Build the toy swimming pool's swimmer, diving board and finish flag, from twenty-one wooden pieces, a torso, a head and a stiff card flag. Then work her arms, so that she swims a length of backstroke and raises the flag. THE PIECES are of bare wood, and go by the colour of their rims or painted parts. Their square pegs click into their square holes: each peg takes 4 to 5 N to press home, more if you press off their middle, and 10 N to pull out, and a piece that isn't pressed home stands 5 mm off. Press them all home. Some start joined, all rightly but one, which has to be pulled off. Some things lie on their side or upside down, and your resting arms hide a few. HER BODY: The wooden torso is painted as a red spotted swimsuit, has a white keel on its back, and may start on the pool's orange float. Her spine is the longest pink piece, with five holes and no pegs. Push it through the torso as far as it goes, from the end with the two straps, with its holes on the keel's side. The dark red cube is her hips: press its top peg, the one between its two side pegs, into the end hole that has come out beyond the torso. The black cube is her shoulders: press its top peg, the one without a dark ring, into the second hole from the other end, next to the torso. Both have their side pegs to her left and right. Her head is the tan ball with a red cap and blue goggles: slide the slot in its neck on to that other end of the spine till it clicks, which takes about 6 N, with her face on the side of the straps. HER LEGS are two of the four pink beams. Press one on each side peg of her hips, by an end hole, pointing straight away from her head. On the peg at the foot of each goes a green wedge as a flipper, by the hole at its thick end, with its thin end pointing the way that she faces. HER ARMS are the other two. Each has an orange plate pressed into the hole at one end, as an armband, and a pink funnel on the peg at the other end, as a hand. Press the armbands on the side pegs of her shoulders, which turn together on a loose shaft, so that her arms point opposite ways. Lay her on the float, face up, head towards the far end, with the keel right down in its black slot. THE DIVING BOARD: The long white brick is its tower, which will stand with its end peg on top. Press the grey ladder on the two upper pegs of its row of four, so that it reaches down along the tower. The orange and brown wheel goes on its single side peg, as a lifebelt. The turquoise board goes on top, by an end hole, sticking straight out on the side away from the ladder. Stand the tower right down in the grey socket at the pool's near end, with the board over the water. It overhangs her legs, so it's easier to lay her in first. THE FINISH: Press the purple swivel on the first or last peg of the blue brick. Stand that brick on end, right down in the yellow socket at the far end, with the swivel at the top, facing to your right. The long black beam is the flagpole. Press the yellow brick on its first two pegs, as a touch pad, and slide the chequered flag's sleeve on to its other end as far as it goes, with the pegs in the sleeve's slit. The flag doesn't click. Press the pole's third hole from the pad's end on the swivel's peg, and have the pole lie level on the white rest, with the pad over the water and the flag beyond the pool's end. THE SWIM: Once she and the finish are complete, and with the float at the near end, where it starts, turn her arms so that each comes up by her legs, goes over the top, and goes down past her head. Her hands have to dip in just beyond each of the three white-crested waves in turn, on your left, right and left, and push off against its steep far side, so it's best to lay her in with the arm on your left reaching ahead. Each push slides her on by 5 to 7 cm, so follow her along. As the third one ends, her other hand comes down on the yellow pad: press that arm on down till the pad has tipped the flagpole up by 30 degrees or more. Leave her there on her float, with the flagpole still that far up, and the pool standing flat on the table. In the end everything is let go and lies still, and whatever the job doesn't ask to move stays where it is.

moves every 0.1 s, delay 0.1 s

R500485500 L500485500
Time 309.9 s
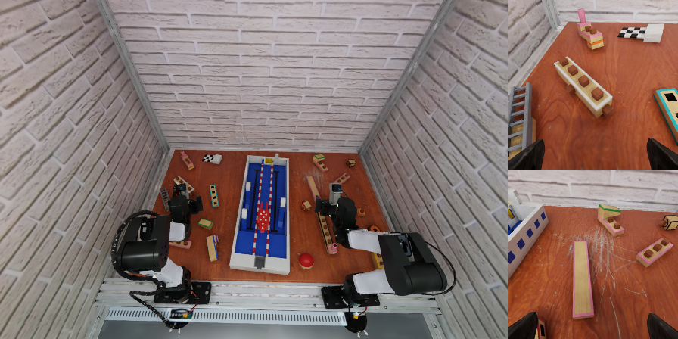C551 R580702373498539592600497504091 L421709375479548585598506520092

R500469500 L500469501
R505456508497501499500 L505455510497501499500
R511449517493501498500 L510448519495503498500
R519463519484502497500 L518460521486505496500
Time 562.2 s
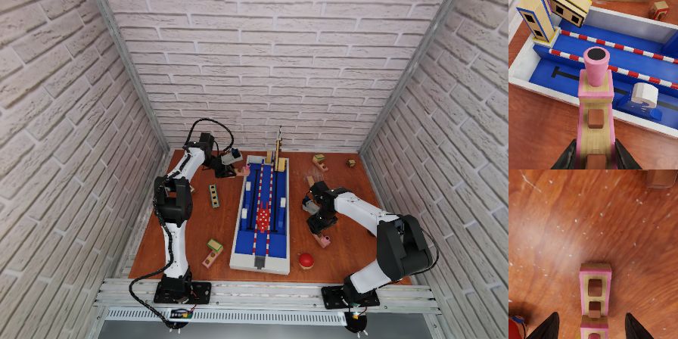C551 R566714337498600498587503550055 L477691397566574516523500403031

R498503505 L508496501501502497490
R498503505 L508496501501502497490
R498503505 L508496501501502497490
R498503505 L508496501501502497490
R498503503 L508497501501502497490
R499502502 L507497500501502497490
L507497500501502497490
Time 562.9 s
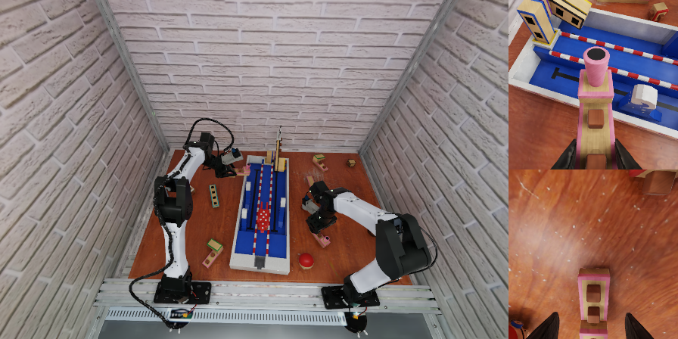C551 R565715338498600499587503549055 L477691397566573516523500403031

L506497500501501497490
L506497500501501497490
L506498500501501497490
L506498500501501497490
L506498500501501497490
L506498500
L506498500
L505499500
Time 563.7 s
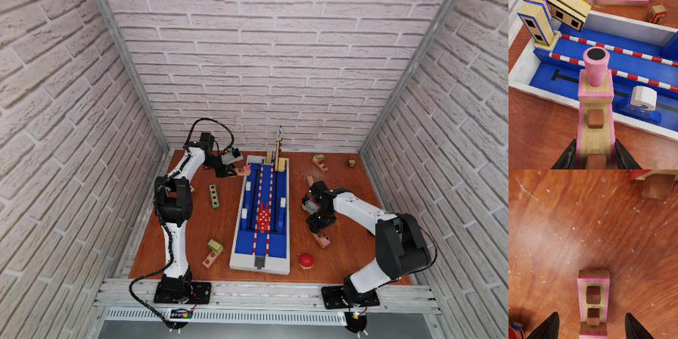C551 R565715339498600499587502549055 L478690397567572516522500403031

L504499500
L504500499
L504500499
L504500500
R500506501 L504500499
R500512502499501499500 L504500499
R500514502 L504500499
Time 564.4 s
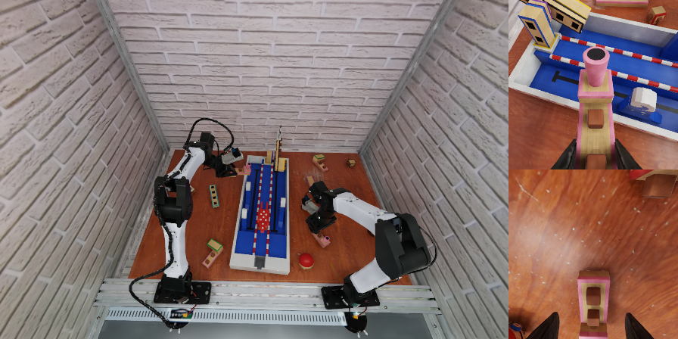C551 R565716338498600499587502549055 L478690397567572516522500403031

R500513502 L504500499
R499510503 L504500499
R499509503 L503500499
R499509503 L502500499
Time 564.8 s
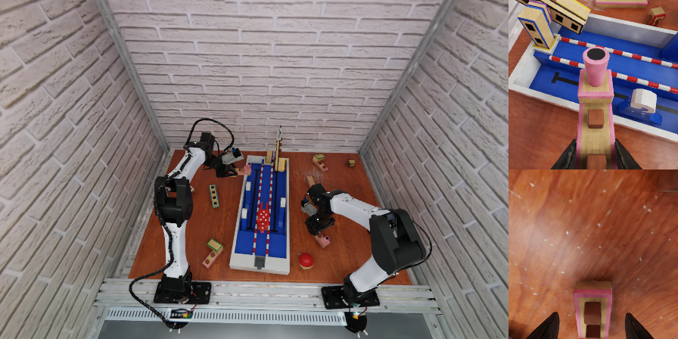C551 R566720338499600497587502549055 L479690397568572515522500402031

R500509503
R499508503
R499505503
R500502502
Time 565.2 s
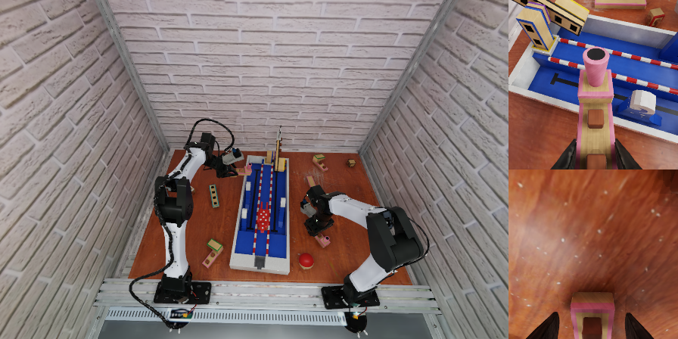C551 R565723339499600498587502549055 L479690397568571515521500402031

hold
hold
hold
hold
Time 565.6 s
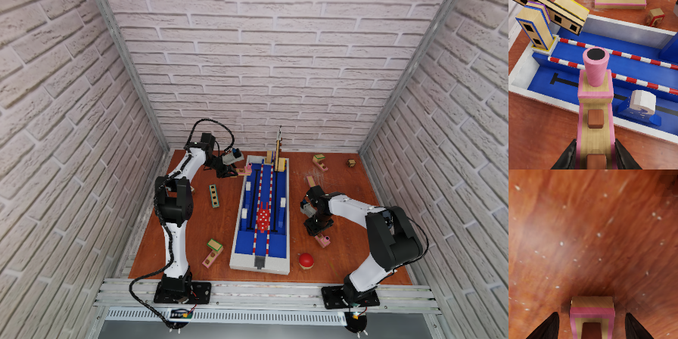C551 R565724339499600498587502549055 L479690397568571515522500402031

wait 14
R500500501501500500460
R500500501501500500460
R499500501500500500463
R500499501500500500471
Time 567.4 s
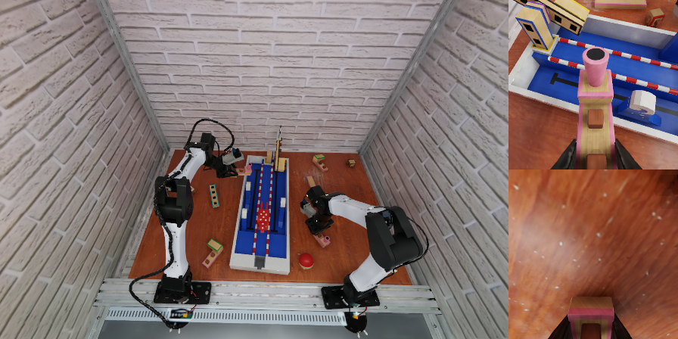C551 R565724339499600498587502549030 L479690397568571515522500402031

R500499501501500500471
R500499501500500500471
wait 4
R500482501 L510486493500503500490
R501464502501502500490 L519474486500506501490
R510449507501512502490 L535461474500510501490
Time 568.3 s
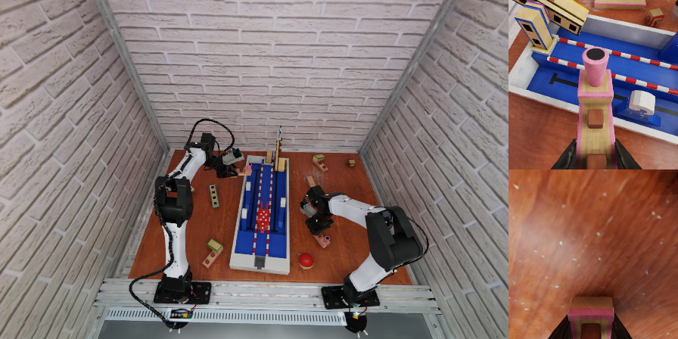C551 R565721339499600498587502549030 L481690396569572513520499402031

R520441509501522503490 L546452466502513500490
R531450507498532504490 L552456457501515501490
R534462503495536505490 L552464454500516501490
R533472501494538506490 L553476454499516501490
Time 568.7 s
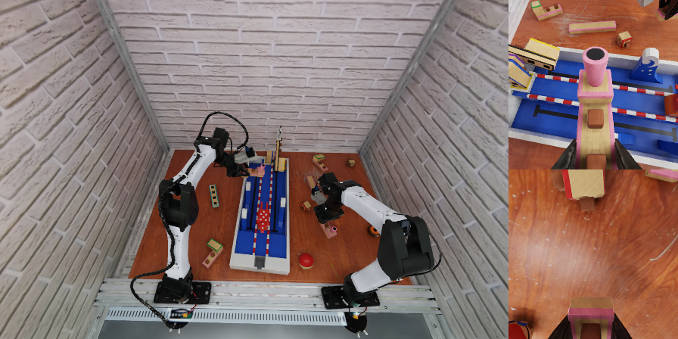C551 R574705345497600503597502524030 L498676384571571504504501400031

R530476502495539508490 L552486454498516502490
R529479505496539508490 L553494454499516502490
R528482508497539508490 L554497456500516502490
R527487510497539508490 L554506458501515502490
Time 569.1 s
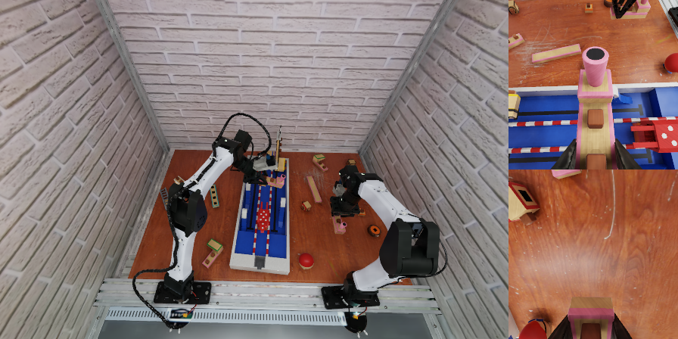C551 R586698347493600504598507484030 L517673368570571489484500401031

R527492511497540509490 L553512460501514502490
R528498512497540509490 L552523464501513502490
R528500513497541509490 L552533468501513502490
R528502515498541509490 L552547471500512504490
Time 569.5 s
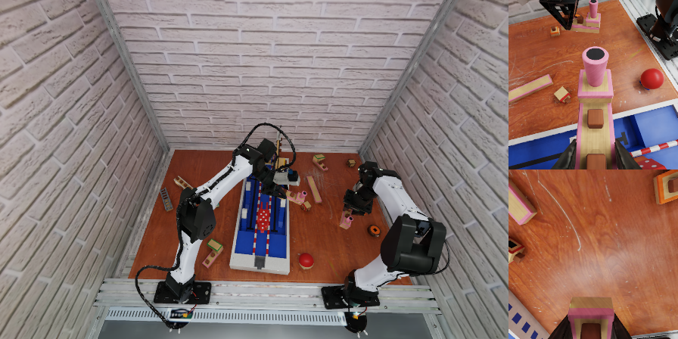C551 R598696350489599506583512446030 L535673351568570477466503406031

R528505516499541509490 L551558473499512505490
R529508517499541508490 L550564475500511505490
R530511519500541508490 L548563476501511504490
R531515522501540507490 L545562480502510502490
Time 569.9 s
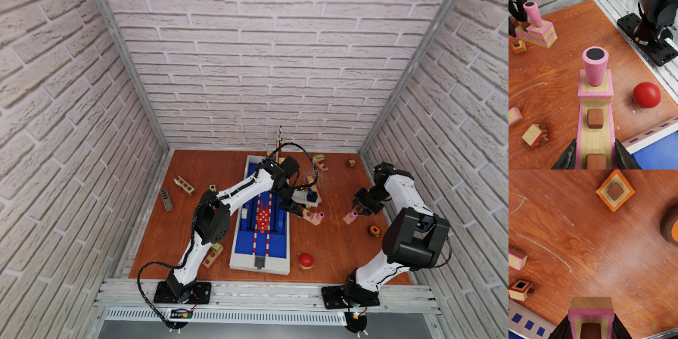C551 R608699353486599508554514417030 L551688338562570465451499413031

R532518523502540507490 L542561483503509502490
R529519523502536506490 L535556489504507501490
R526518522502533506490 L529550494504505500490
R521516521503527505490 L521544499504503500490
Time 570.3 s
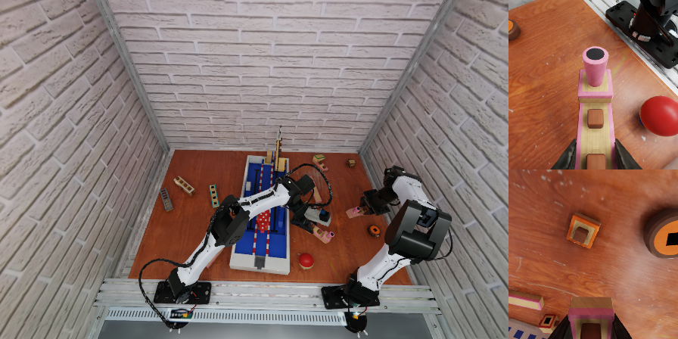C551 R618705356486598512519514403030 L561704329557571458442497418031

R518515519503523504490 L516540503505502500490
R515513516503518503490 L511536505504501500490
R512513514502515503490 L507534505504500501490
R510512512502512503490 L503533505503500502490
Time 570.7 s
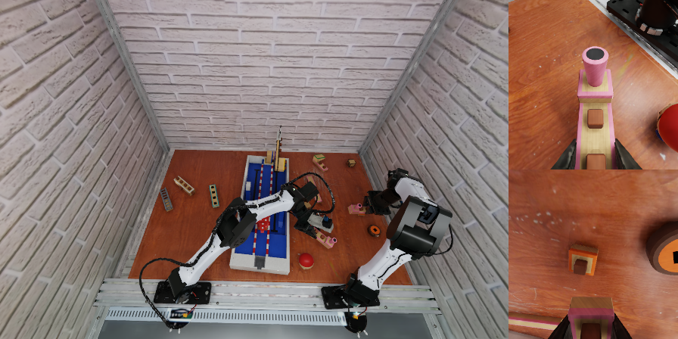C551 R623709359486598516500516401030 L565709329558570458441501419031

R508512510502510503490 L500535504502500503490
R506510509502508502490 L499535503502500504490
R505509507501506502490 L499534502501500505490
R503510505500505502490 L499532502501500505490
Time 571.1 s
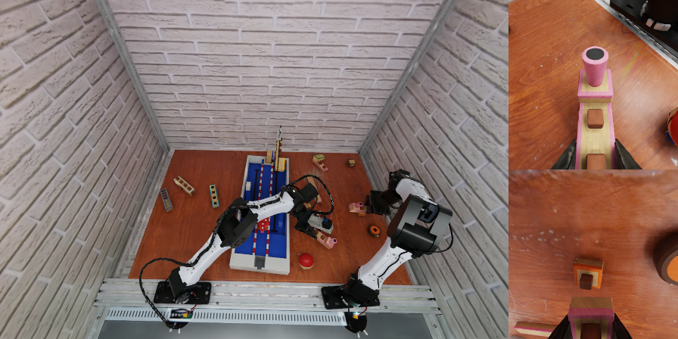C551 R625711361488598518492518402030 L565712329559569459441502419031

R502511504500504503490 L498531503501500504490
R502510503500504503490 L499527503502500504490
R501508503500503502490 L499525503502500504490
R500508502500502502490 L498525502502500504490
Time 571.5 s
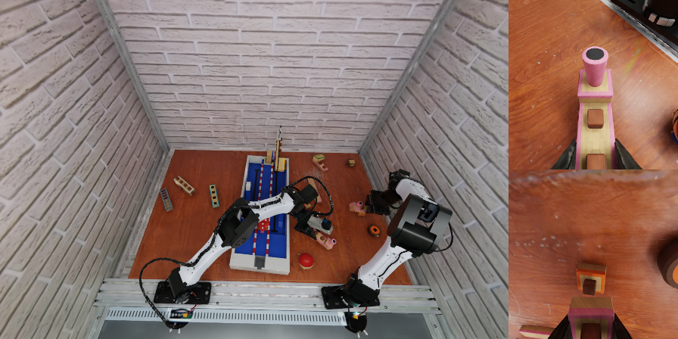C551 R626712362488597519489518402031 L566714329559570458441501419031

R499508501 L498525502502500504490
R499508501 L498525502501500504490
R499507500499501503490 L497524502501500505490
R499507500499501503490 L497524501501500505490
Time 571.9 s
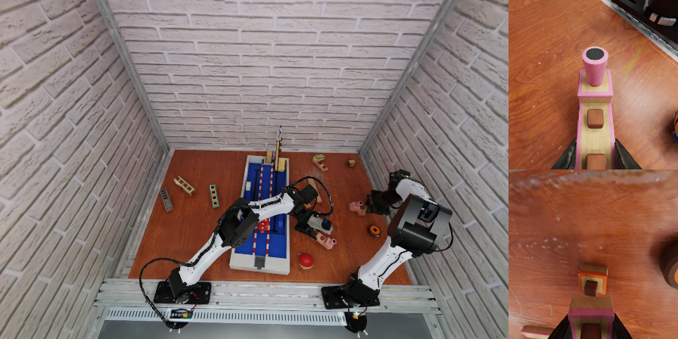C551 R626712362488597519489518402031 L566714330559569459441502419031

R498507501499501503490 L497524502501500505490
R499507501 L497524502501500505490
R499507501 L497524502501500505490
R498507501 L497524502501500505490
R499507501 L497524502501500505490
R499506501 L498520502501500504490
R499506501 L499511502
R499506501 L500502502
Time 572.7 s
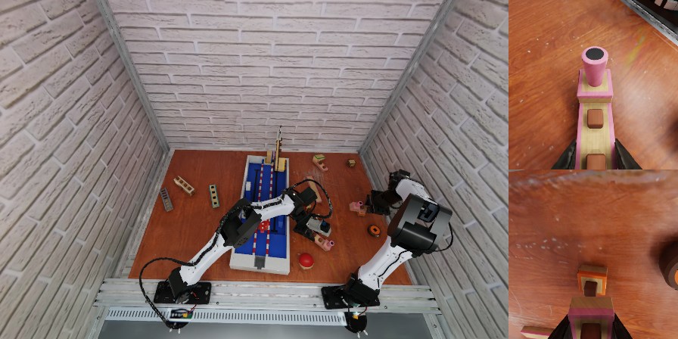C551 R626712362488597519489518402031 L565719330557571458441500420031

R499506501 L500502501
R499506501 L500502501
R499505501 L500503501
R500502501 L500502501
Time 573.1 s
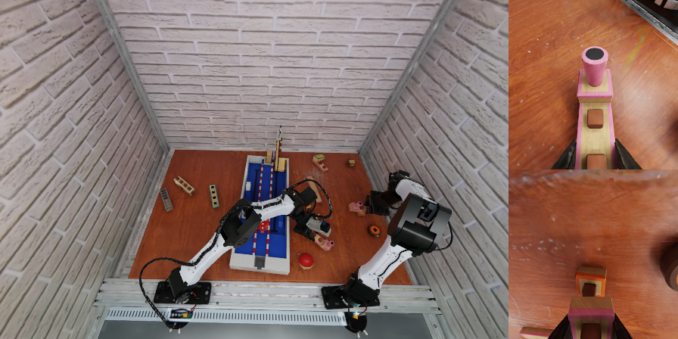C551 R626714362486597518488517402031 L565719330557571458441500420031

L500502501
L500503501
L500503501
L500502501
L500502501
L500503501
R500502502 L500503501
R500505503501500501490 L500503501
R500507504502501501490 L500502501
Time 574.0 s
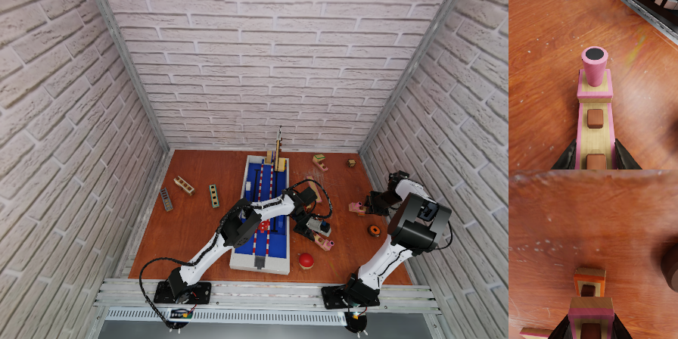C551 R626714362485597519488517402031 L565719330557571458441500420031

R499507503 L500502501
R499505501 L500502501
R498505499 L500502501
R498505497 L500502501
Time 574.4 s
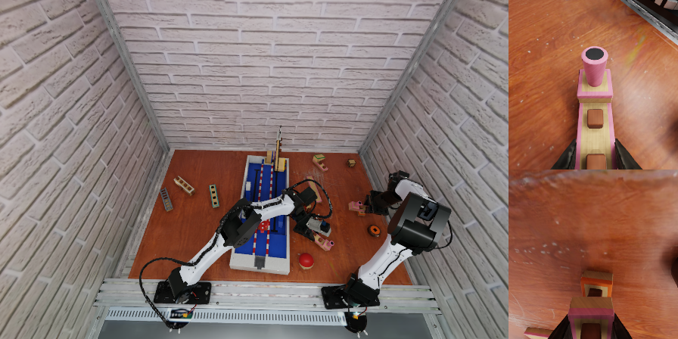C551 R626714364485597521487519403031 L565719330557571458441500420031

R497505496 L500502501
R497505496 L500502501
R497505496 L500502501
R497505496 L499502501
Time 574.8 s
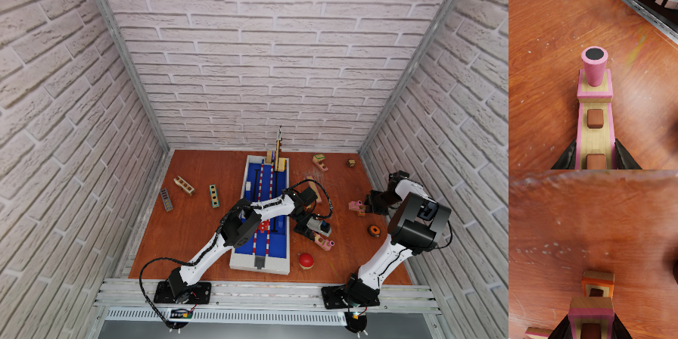C551 R626714364485597521487519403031 L565719330557571459441501420031

R497505496 L499503501
R498504497 L499503501
R499502498 L499503501
L499503501
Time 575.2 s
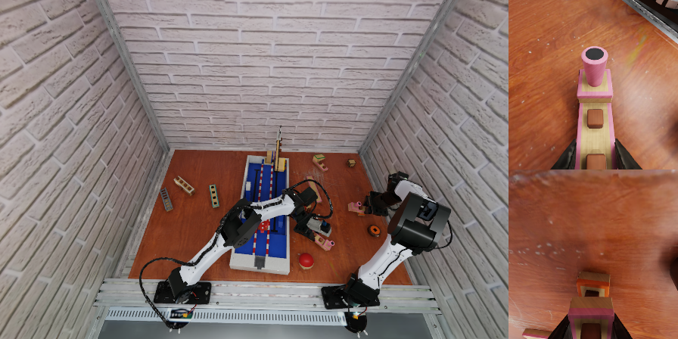C551 R626715363485597520487518403031 L565719330556572459441501420031

L499503501
L499503501
L499502501
L499503501
L499503501
L499503501
L499503501
L499503501
L499503501
L499502501
L499502501
L499502501
L499502501
R500501501 L499502501
R499503501 L499502501
R499504501500499500490 L499502501
R498506501 L499502501
R498505501 L499502500
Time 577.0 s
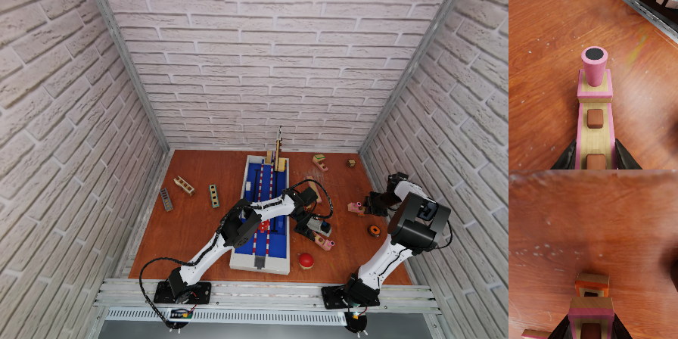C551 R626716363485597520487518403031 L565719330556572459441501420031

R498505501 L499502500
R498504500499499501490 L499502500
R498504500
R498504501 L499502499
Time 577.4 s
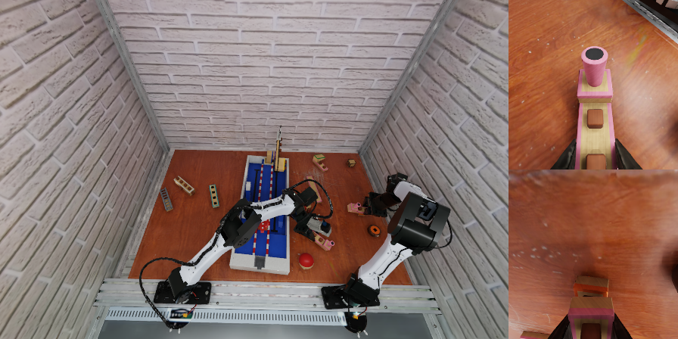C551 R626717363485597520487518403031 L565719330556572459441501420031

R498504501 L499502499
R498503501
R498504501
R498504501
R498503501
R498503501 L499502499
R498504501
R498504501 L499502500
R498503501
R498503501
R498503501
R498504500
R498504501
R498503501
R498503500
R498503500
R498504500
R498503501
R498503501
R498503500
R498503500
R498503500
R498503500
R498504500
R498504500
R498505500
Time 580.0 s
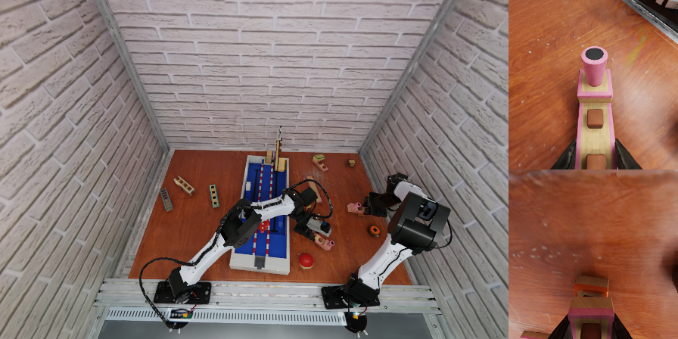C551 R626717363484597520486518403031 L565719330557571459441501420031

R498505500
R497505501
R496505502
R496505503
R495504504
R494504505
R493504505
R493504506
R492504507499499501490
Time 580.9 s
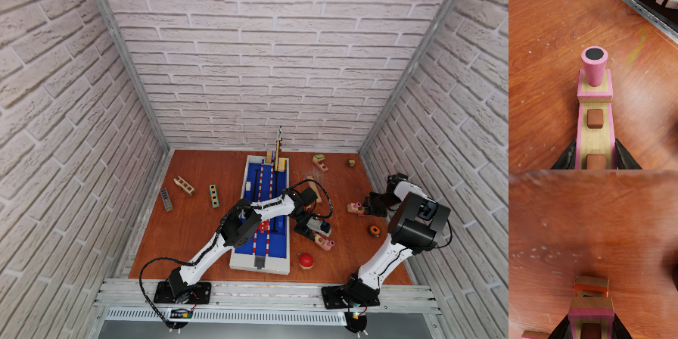C551 R626717363484597520486518403031 L565719330557571459441501420031

R492504507
R492505507497499498490
R492505506494499496490
R492506506491498493490
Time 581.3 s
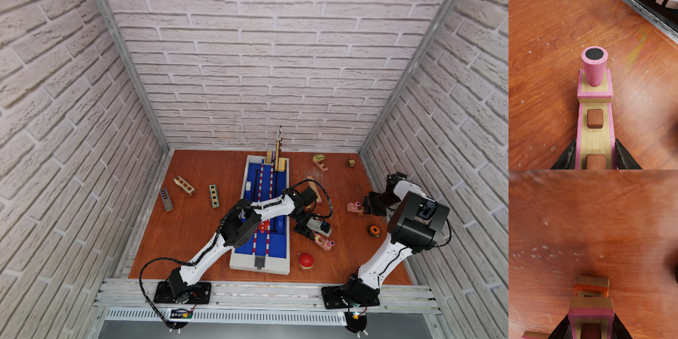C551 R625717364485597519486517402031 L565719330557571459441501420031

R493507505489499492490
R494508502487499491490
R499504499487501489490
R500505497490501492490
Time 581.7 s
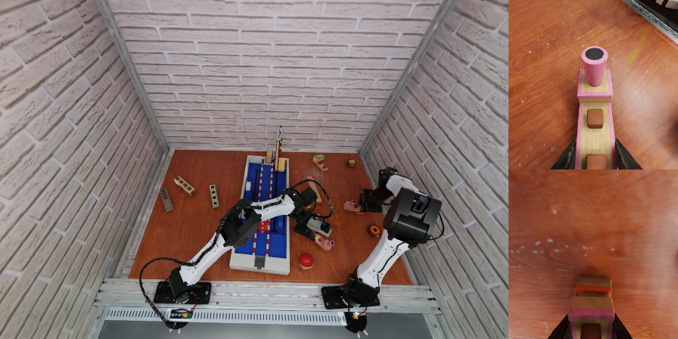C551 R623718366492599508489507401031 L565719330557571459441501420031

R500505497493501494490
R501507494495501497490
R502510492495500497490
R500513490494500498490
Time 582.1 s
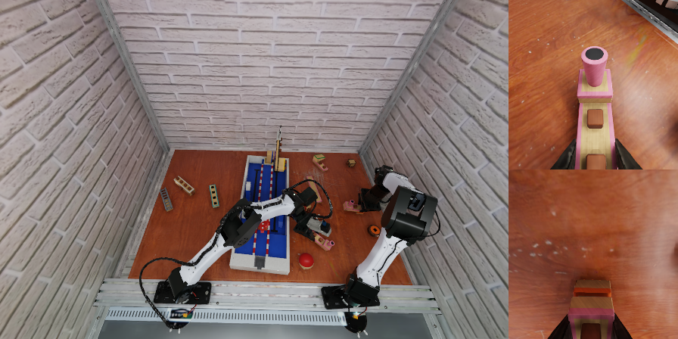C551 R623719366495600506489505401031 L565719330557571459441501420031

R499516489493500499490
R498518488493500499490
R498518488493500499490
R497520486492500499490
R495523484490500500490
R495524483490500500490
R494525482490500500490
R494526482490500500490
R494526482489500501490
R494525482489500501490
R494525482489500501490
R494525483490500501490
R494525483490500501490
R494525483490500501490
R494525483490500501490
R494525483490500501490
R496517488493500500490
R498509493496500500490
R499501497498500500490
R500493500500500500490
R500487500
R500482500
R500483500
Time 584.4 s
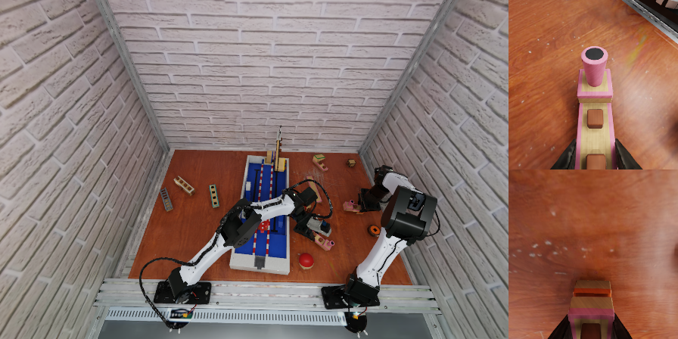C551 R623718366495600505489505401031 L565719330557571459441501420031

R501486499
R501488499
R501489500
R502489501
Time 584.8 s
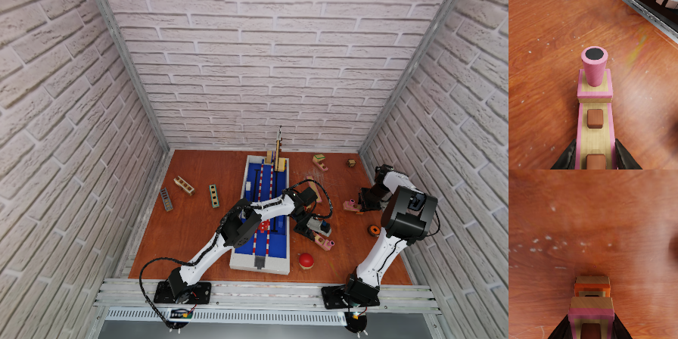C551 R623717366493600504489504401031 L565719330557571459441501420031

R502489501
R502489501
R502489501
R502489501
R502489501
R502489501
R502491501
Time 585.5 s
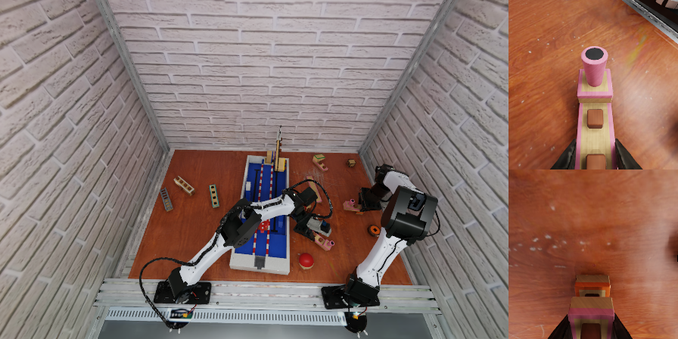C551 R623717366493600504489503401031 L565719330557571459441501420031

R502492501
R502492501
R502492501
R502493502
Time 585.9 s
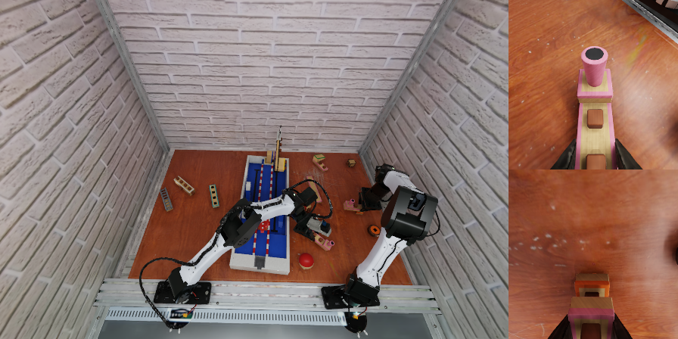C551 R623716366493600504489503401031 L565719330557571459441501420031

R502493502
R502493502
R502493502
R502493502
R502493502
R502493502
R502493501
R502494501
R502494501
R502496500
R501497500
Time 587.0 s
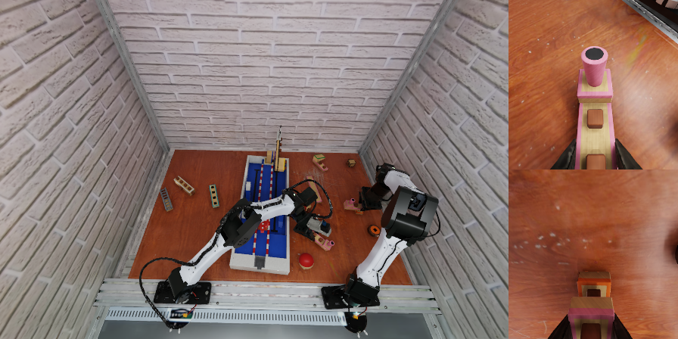C551 R623715366494600505489504401031 L565719330557571459441501420031

R501497500
R502497498505500502490
R503498497509500506490
R502499496513500510490
R502501496515499513490
R500503500512498510490
R497502504509497507490
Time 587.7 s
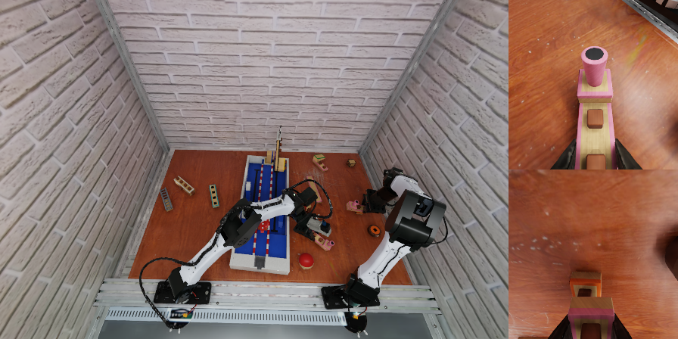C551 R625715362485598514485512402031 L565719330557571459441501420031

R495501506507497503490
R495501504505497502490
R496502502504498502490
R496502502503498502490
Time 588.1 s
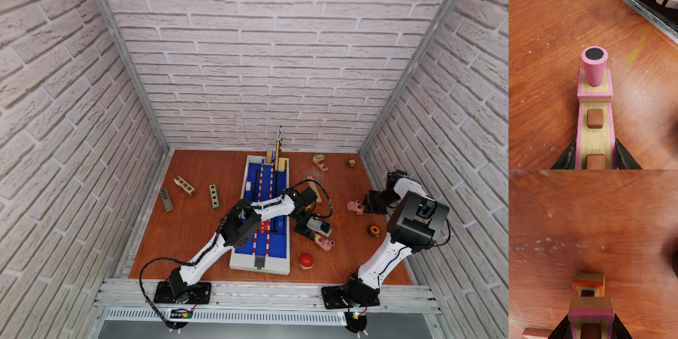C551 R625715364483597518486516402031 L565719330557571459441501420031

R496502501503498501490
R496502501
R497502500
R497501501
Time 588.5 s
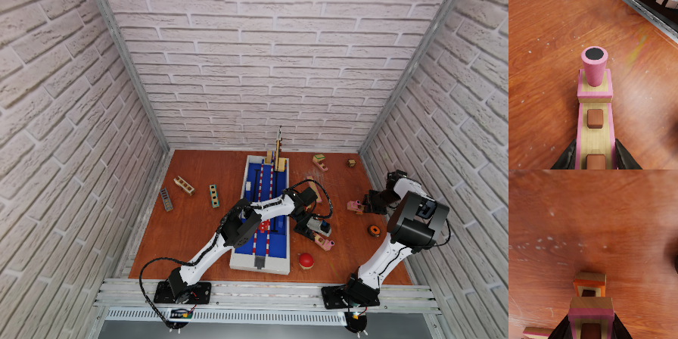C551 R624715364483597518486516402031 L565719330557571459441501420031

R497501501
R497502500
R497502500
R497502500
R497501500
R497501500
R497501501
R498501501
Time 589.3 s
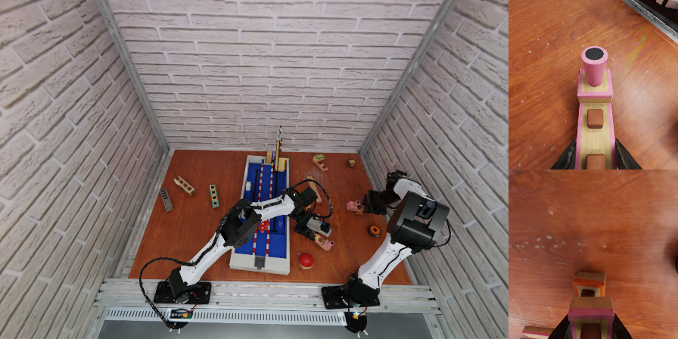C551 R624715364483597519487517402031 L565719330557571459441501420031

R498501501
R498501501
R497501500
R498501501
R498501500
R498501501
R498501500
R498501501
R498501501
R498501501
R498501501
R498501501
R498501500
R498501500
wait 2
